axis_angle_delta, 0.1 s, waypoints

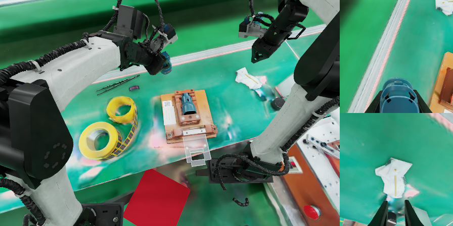R 351 -444 108, 3 2 -100, 48 -88 0, 23. L 426 -108 111, 23 -66 -71, -95 -31 -2, 38. Camera 51 -18 559, 36 -11 -93, -28 -96 1

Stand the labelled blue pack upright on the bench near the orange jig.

right position: 0.1 0.0 -0.3; rotation: 0.73 0.69 -0.03 0.4; gripper: 2.4
left position: -0.4 -3.2 -3.4; rotation: 0.46 0.45 0.77 3.9; gripper: 0.0
